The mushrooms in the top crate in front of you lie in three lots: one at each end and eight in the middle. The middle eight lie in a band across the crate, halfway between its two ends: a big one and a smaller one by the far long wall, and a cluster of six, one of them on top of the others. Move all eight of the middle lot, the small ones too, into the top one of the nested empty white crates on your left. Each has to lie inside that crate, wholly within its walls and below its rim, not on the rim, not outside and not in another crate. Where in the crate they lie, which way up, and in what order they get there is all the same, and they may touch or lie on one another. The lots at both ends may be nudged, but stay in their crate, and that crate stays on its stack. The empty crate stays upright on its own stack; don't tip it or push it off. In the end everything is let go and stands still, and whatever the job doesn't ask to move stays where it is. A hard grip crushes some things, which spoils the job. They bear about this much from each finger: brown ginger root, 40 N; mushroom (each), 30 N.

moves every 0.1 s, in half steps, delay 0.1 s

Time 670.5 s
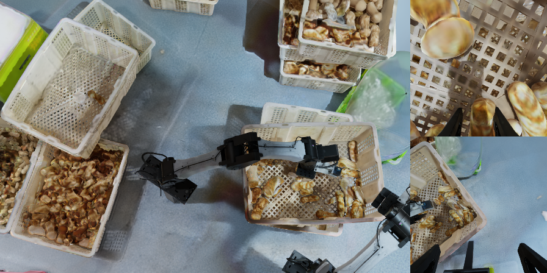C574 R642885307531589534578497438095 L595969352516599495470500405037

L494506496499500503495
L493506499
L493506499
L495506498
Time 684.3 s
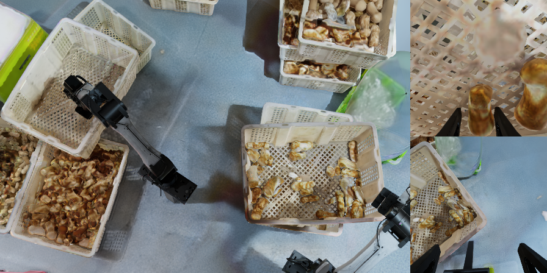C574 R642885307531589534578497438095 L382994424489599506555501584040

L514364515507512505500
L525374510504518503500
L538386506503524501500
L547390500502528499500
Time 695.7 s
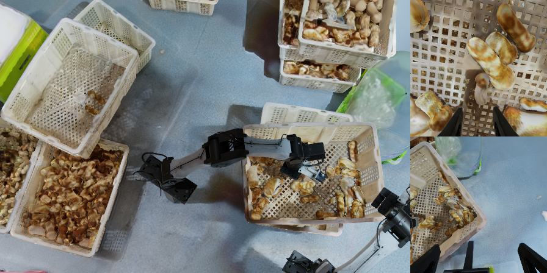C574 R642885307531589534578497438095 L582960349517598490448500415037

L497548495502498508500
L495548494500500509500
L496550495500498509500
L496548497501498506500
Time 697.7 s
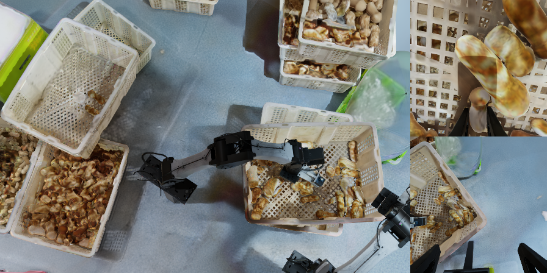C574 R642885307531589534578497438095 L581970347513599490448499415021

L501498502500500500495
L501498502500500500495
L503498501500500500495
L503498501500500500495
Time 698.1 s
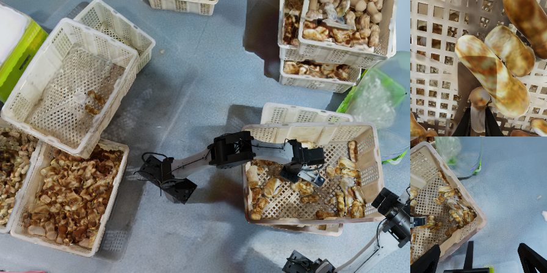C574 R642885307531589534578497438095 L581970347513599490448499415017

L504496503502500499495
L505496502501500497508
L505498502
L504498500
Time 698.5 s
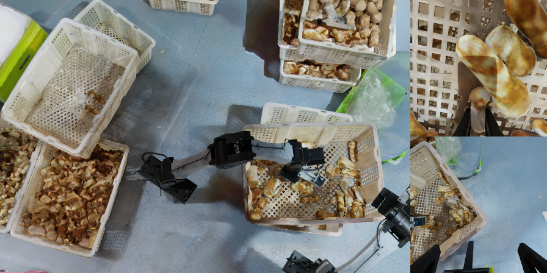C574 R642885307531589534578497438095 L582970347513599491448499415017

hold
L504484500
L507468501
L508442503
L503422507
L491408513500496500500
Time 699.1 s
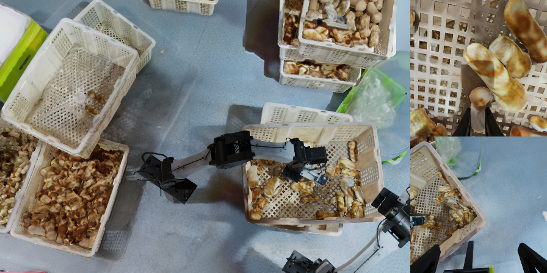C574 R642885307531589534578497438095 L584966347514599491448500415018

L478398519500494500500
L466388527500490500500
L464378535500484496500
L458380538500478496500
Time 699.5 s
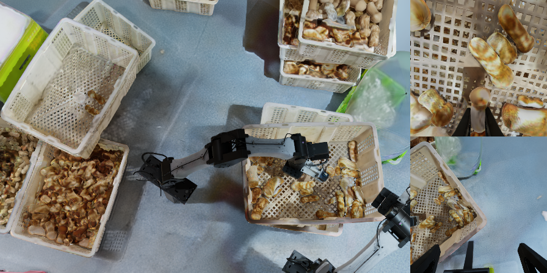C574 R642885307531589534578497438095 L581954350512599491451498413018

L451386537500476496500
L444398536501472497500
L436408537499468498500
L428420539500464500500
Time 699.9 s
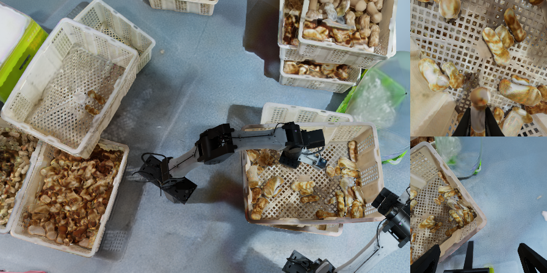C574 R642885307531589534578497438095 L575940356516598493462500407017

L421428540500462500500
L418434541500462500500
L418438541500462500500
L416442542500462500500
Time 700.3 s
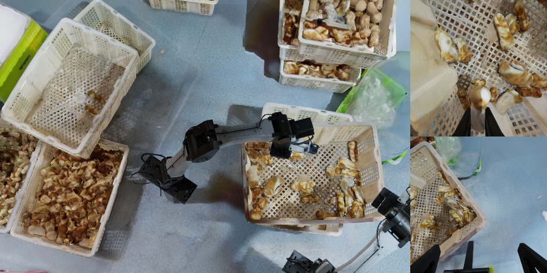C574 R642885307531589534578497438095 L564930363516599496480499402018

L413448541500462500500
L411456540500462500500
L408460539500462500500
L408464539500464500500
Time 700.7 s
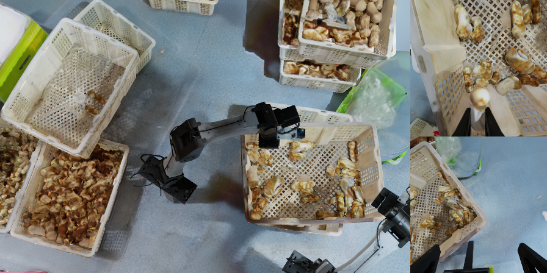C574 R642885307531589534578497438095 L553924370516599499499499400017

L408468539502464499500
L407472538502464499500
L407478538502464499500
L406482536500464500500
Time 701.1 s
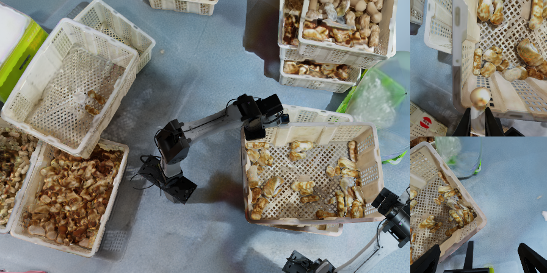C574 R642885307531589534578497438095 L540920378516599502518499402017

L406486536500464500500
L407490533500464500500
L406494531502466499500
L408496531502466499500
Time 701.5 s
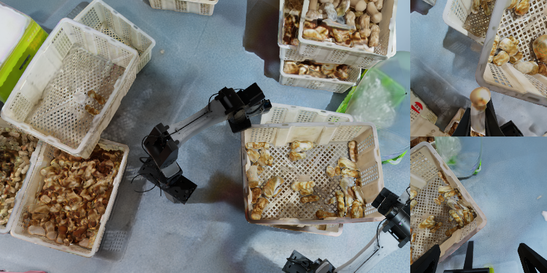C574 R642885307531589534578497438095 L526919385515599505537499407017

L407498529502466499500
L408500531502468499500
L409502528502468499500
L410506525502470499500
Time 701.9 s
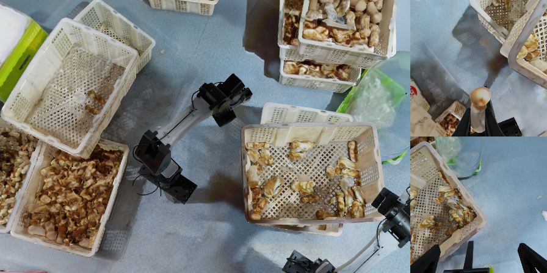C574 R642885307531589534578497438095 L512919392514599508556499417017

L411506523502470499500
L412508520502472499500
L414508519502474499500
L414510519502474499500
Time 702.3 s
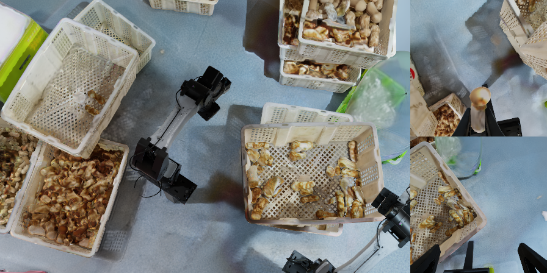C574 R642885307531589534578497438095 L497920398511599511571499430017

L416510518502474499500
L417510517503476496500
L421510516505476496500
L423510515505476496500
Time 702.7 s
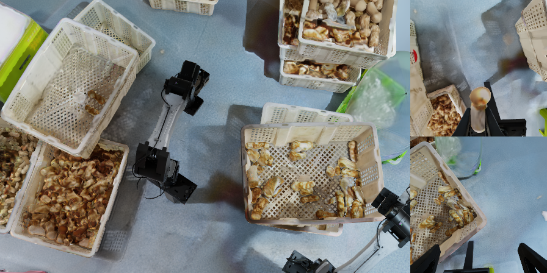C574 R642885307531589534578497438095 L482922402508599511584500445017

L425510516505476496500
L426510517505478496500
L425514516505478496500
L425518516505476496500
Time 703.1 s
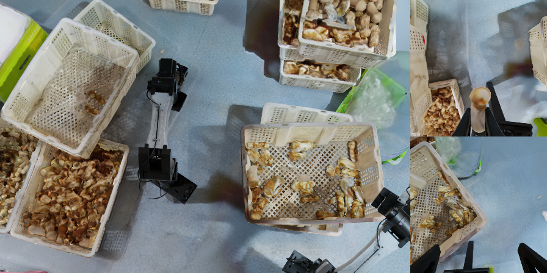C574 R642885307531589534578497438095 L470923405506599514591500459017

L425522516503476496500
L426522517503476496500
L426522517503476496500
L425520518505476496500
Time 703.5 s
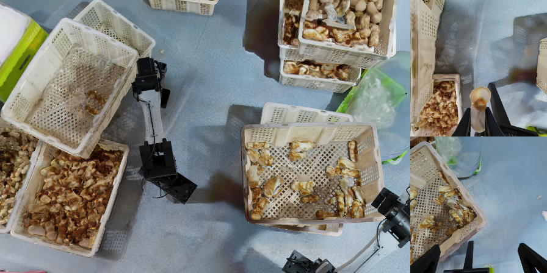C574 R642885307531589534578497438095 L454926408503599514598500479017

L425518518505476497500
L424516521507474497500
L423512524508474498500
L420510527509474500500
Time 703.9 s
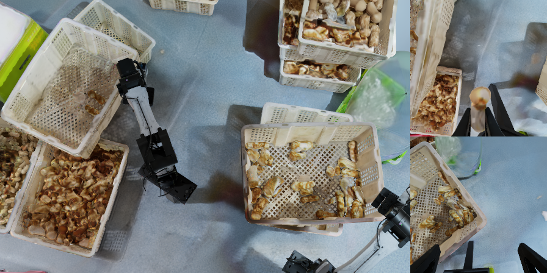C574 R642885307531589534578497438095 L440931409501599512600499497017

L419508530511474499500
L418512528509472500500
L416514524509470500500
L416516524509468500500
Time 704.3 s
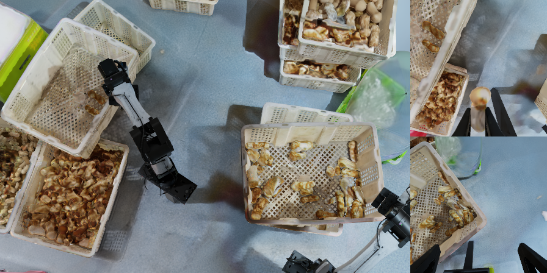C574 R642885307531589534578497438095 L426935412499599512599499512017

L415516523510468502500
L415518523508466503500
L415520521508466503500
L414524519508466503500
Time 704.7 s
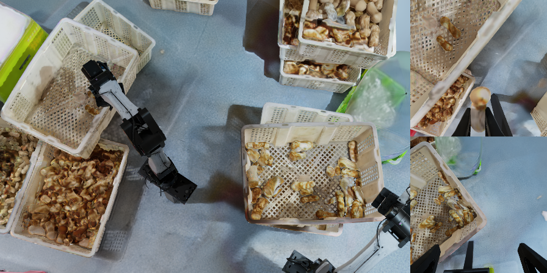C574 R642885307531589534578497438095 L413939414498599513596499529017

L410528516506464504500
L414532515506464504500
L414534515505464506500
L417540511505464506500
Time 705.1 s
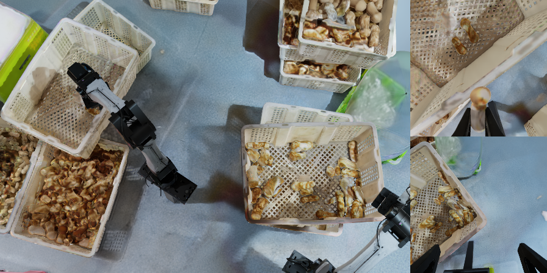C574 R642885307531589534578497438095 L401945415496599513590498544017

L418544508505464506500
L421550507505462506500
L425554505505462506500
L431558504505462506500
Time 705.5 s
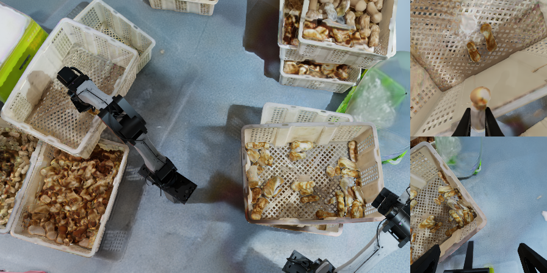C574 R642885307531589534578497438095 L390954416494599511580498559017

L435562502503462507500
L440566500503464507500
L442570499503466507500
L447572496506468508500
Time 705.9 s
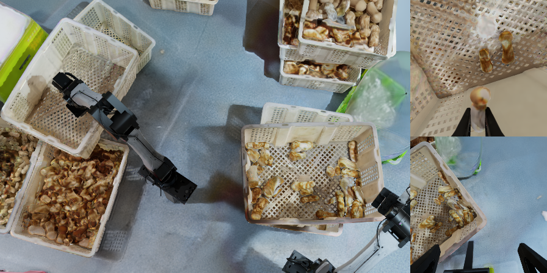C574 R642885307531589534578497438095 L382968415492599509568499574017

L450574497506472508500
L454576497504476509500
L462580494503482507500
L471556496503488505500
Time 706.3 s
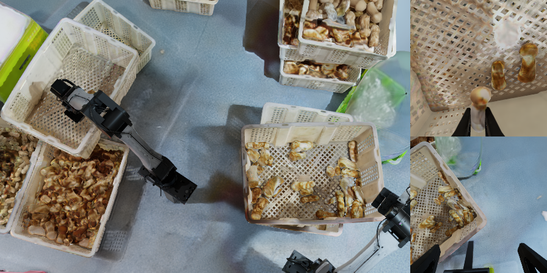C574 R642885307531589534578497438095 L377981414490599509559499581017

L476548496503492507500
L477540498503494507500
L479542499503494507500
L486540493502496504500
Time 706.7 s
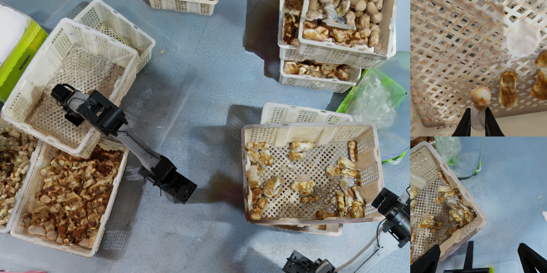C574 R642885307531589534578497438095 L374989414489599509556499583017

L488534493
L488526494
L489524496
L492524497
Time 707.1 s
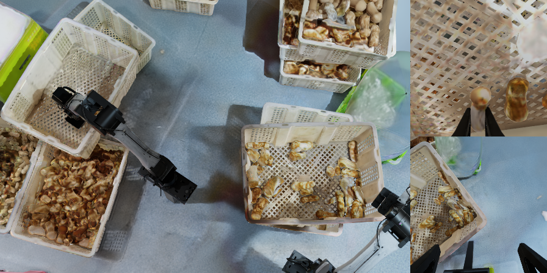C574 R642885307531589534578497438095 L374993414488599510556499583017

L494522496
L494520496
L492516497
L492516497
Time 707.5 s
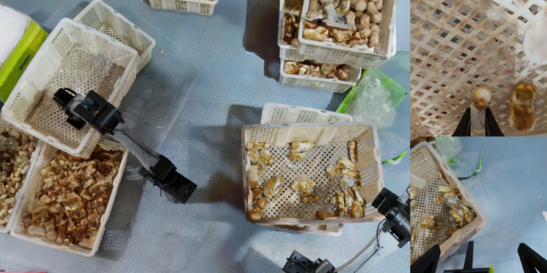C574 R642885307531589534578497438095 L374997414488599510556499583017

L494512496
L494508496
L492502497
L492502497
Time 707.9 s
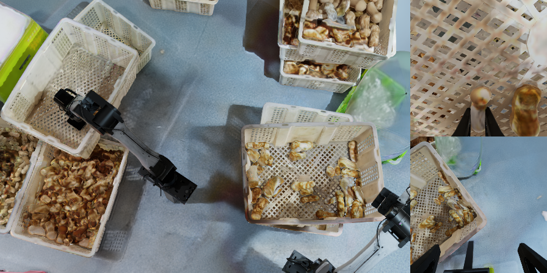C574 R642885307531589534578497438095 L374998414488599510556499583017

L493502495
L494502496
L497502495
L500502496
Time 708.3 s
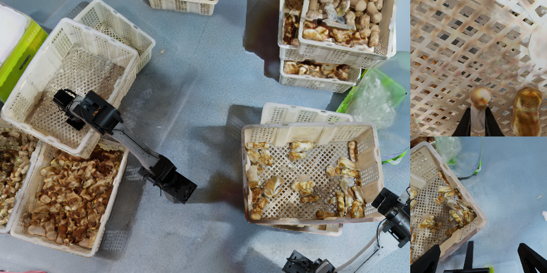C574 R642885307531589534578497438095 L373998413487599510555499583017

L503502496
L503502496
L503502496
L505502497
L504502498
L504502498
L504502498
L504502498
L504502498
L504502498
L504502498
L504502498
L504502498
L504502498
hold
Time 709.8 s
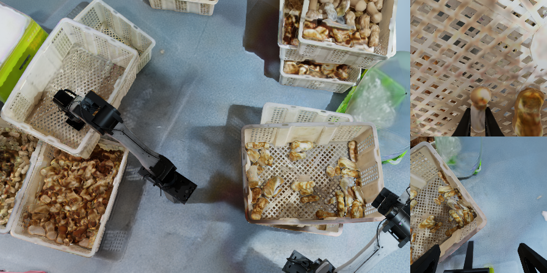C574 R642885307531589534578497438095 L373998413487599510555499583017

hold
hold
hold
L500500500500500500516
L500500500500500500516
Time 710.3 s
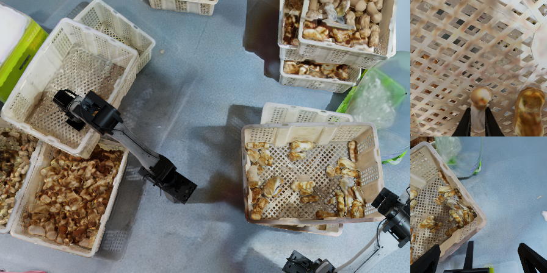C574 R642885307531589534578497438095 L373998413487599510555499583020

L500500500500500500509
hold
hold
hold
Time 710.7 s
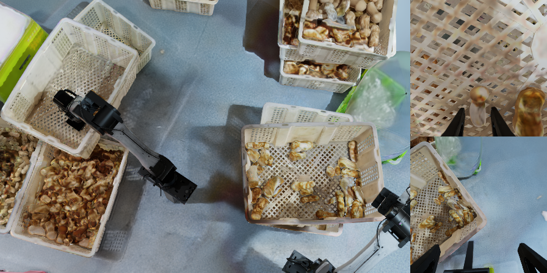C574 R642885307531589534578497438095 L373998413487599510555499583032

L500486500
L502472499
L504442500
L504414505
L503384512503502505500
L500366518506504508500
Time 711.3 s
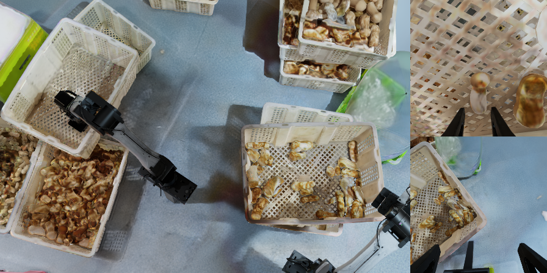C574 R642885307531589534578497438095 L376994411491599507555499583032

L509366520506508508500
L524378517505514506500
L539388512504518503500
L545392512504524503500
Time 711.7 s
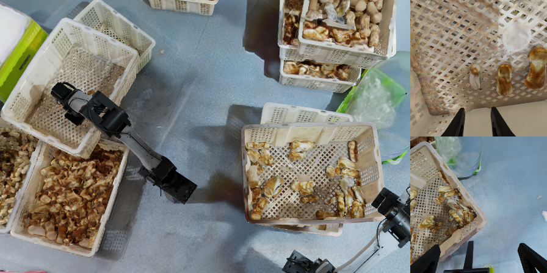C574 R642885307531589534578497438095 L377979413488599509558499582032

L548394513504528503500
L550394512504532505500
L554396512506534504500
L562400510506536504500
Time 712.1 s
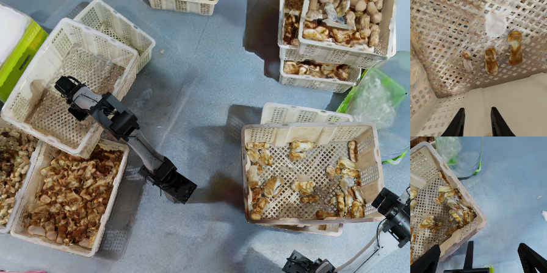C574 R642885307531589534578497438095 L385965413488599509568501573032

L570406511508536503500
L576412510507538501500
L579418509507538501500
L581422508509536500500
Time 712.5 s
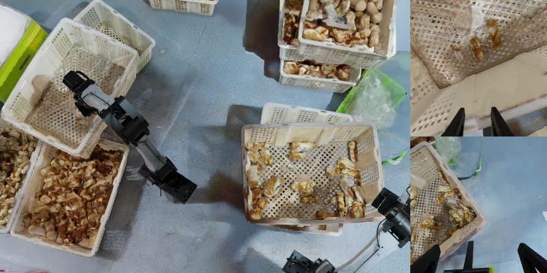C574 R642885307531589534578497438095 L396955413490599511580501560032

L586428503509536500500
L588432503509536500500
L589436502509536500500
L589438502509536500500
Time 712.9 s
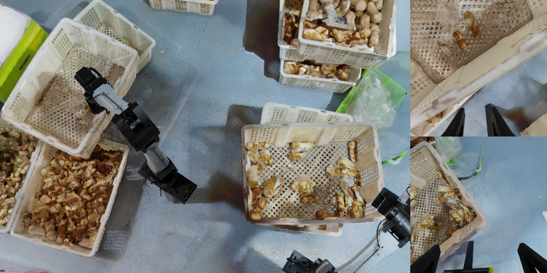C574 R642885307531589534578497438095 L409947413492599513589501546032

L591442501509536500500
L592444498509536500500
L594448497511534499505
L593452495510534497505
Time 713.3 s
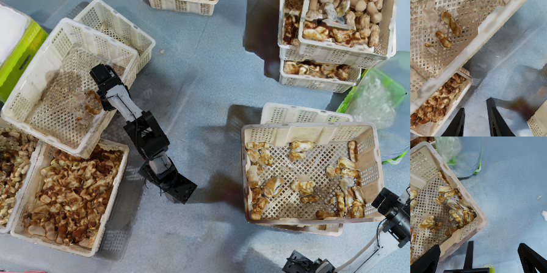C574 R642885307531589534578497438095 L423941412494599515595501530034

L593454495510534497500
L595456495508534498500
L596458492508534498500
L597458489509534496500
